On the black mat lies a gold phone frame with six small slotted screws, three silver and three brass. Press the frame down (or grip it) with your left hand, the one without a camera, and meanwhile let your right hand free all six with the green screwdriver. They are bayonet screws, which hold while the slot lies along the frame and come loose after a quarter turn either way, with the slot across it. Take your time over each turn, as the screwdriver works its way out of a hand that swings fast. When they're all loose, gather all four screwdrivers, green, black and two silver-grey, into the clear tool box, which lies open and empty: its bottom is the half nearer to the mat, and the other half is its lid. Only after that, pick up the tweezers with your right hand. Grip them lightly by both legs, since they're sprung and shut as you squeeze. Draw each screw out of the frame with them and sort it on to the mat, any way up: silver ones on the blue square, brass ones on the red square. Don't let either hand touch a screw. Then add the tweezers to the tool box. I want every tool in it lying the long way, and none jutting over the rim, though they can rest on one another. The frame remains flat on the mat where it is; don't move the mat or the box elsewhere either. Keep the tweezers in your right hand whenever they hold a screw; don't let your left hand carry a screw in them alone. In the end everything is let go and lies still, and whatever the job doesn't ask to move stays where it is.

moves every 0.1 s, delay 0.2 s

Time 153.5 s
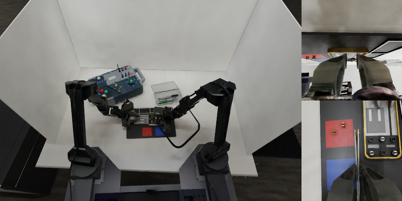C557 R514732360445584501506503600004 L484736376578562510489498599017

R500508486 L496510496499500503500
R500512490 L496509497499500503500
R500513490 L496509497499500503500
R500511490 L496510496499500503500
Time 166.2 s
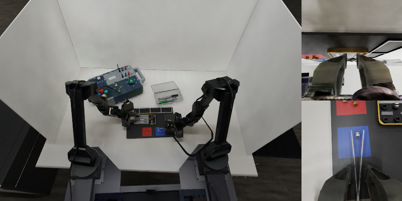C557 R528736355443582502506501600015 L484736376578562510489497599017

L496509497499500503500
L496509497499500503500
L496510497499500503500
L496510497499500503500
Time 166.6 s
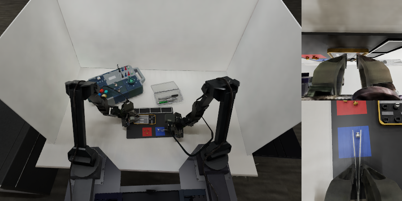C557 R528736355443582502506501600008 L484736376578562510489497599017

L496510497499500503500
L496509497499500503500
L496509497499500503500
L496510497499500503500
L496510497499500503500
L496510497499500503500
L496509497499500503500
R500497500 L496510497499500503500
R500494500 L496510497499500503500
R499489501 L496510497499500503500
R499485502 L496509497499500503500
R498488506500500499500 L496509497499500503500
R497492511 L496509497499500503500
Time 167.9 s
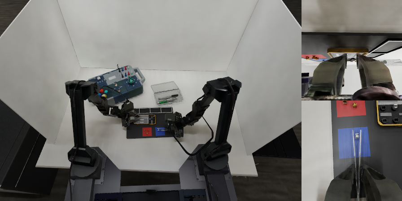C557 R528734355443582502507502600007 L484736376578562510489497599017

R495494519499498498500 L496510497499500503500
R493493526499497497500 L496510497499500503500
R493493529500496495500 L496510497499500503500
R492493528502495494500 L496509497499500503500
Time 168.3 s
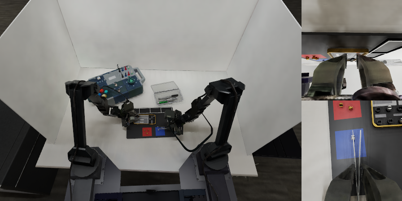C557 R528733357445583499509507599007 L484736376578562510489497599017

R492493529503495493500 L496509497499500503500
R491492530504496492500 L496509497499500503500
R491492530504497491500 L496510497499500503500
R491492529505497491500 L496510497499500503500
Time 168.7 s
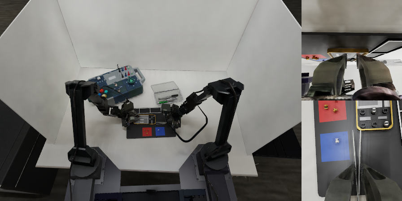C557 R526731366452588496507509599007 L484736376578562510489497599017

R491492529506497491500 L496510497499500503500
R491492527506497492500 L496509497499500503500
R492496521505497495500 L496509497499500503500
R493498515504498497500 L496509497499500503500
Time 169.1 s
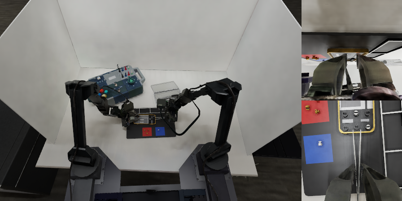C557 R525730374463593498508505600007 L484736376578562510489497599017

R494501510503499499500 L496510497499500503500
R494502508503499500500 L496510497499500503500
R494500507503499501500 L496510497499500503500
R493498507503499501500 L496509497499500503500
